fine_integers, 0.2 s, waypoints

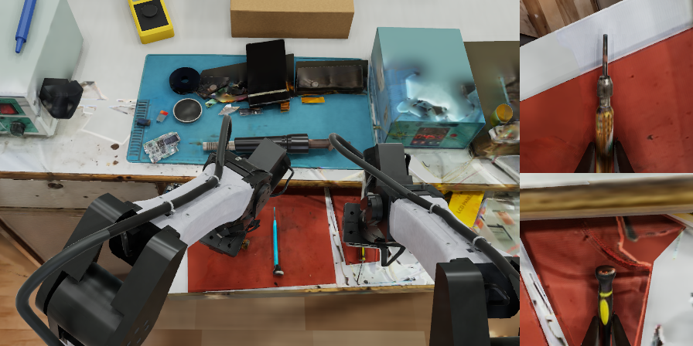R 300 -193 17, 21 0 -98, -8 -100 -1, 9. L 295 53 17, 9 20 -98, 94 -35 1, 14. Camera 6 -2 837, 45 -1 -89, 0 -100 1
29979,-19345,1708,-31172,1255,-3272,916,29527,5341,1704,-24799,-17187,-2818,1450

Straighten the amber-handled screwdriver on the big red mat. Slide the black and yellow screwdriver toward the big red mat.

29818,-19466,3910,-31346,1359,-3182,0,29000,5569,4006,-24720,-17008,-2477,0
